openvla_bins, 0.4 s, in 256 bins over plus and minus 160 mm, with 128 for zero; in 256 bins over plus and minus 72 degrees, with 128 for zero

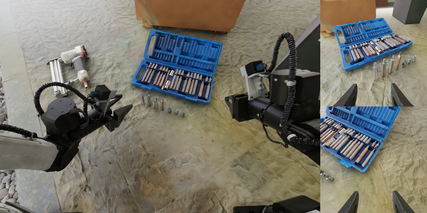R 231 -25 499, -17 -31 94, 97 -20 11, 49. L -117 -14 534, 69 -48 55, 70 64 -32, 49. Camera 549, 0 -50 -87

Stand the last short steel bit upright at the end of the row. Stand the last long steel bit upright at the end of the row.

done
